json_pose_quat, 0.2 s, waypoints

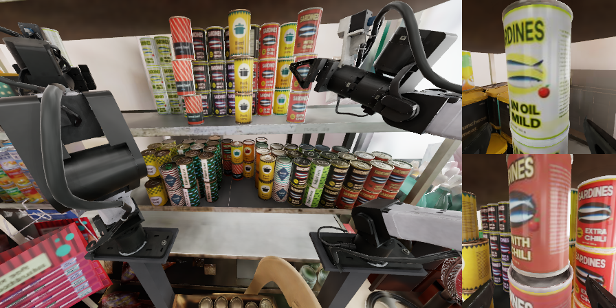R 230 -165 441, 75 58 32, 61 -79 0, 91. L 230 534 458, 76 57 30, 60 -80 -1, 91. Camera -245 6 425, 89 7 -46, 6 -100 -4
{"right": {"position": [0.230, -0.165, 0.441], "rotation": [0.262, -0.553, -0.186, -0.769], "gripper": 0.091}, "left": {"position": [0.230, 0.534, 0.458], "rotation": [0.260, -0.561, -0.182, -0.765], "gripper": 0.091}}

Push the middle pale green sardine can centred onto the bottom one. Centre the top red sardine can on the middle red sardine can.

{"right": {"position": [0.226, -0.163, 0.447], "rotation": [0.271, -0.556, -0.186, -0.763], "gripper": 0.092}, "left": {"position": [0.232, 0.536, 0.447], "rotation": [0.256, -0.569, -0.191, -0.758], "gripper": 0.092}}
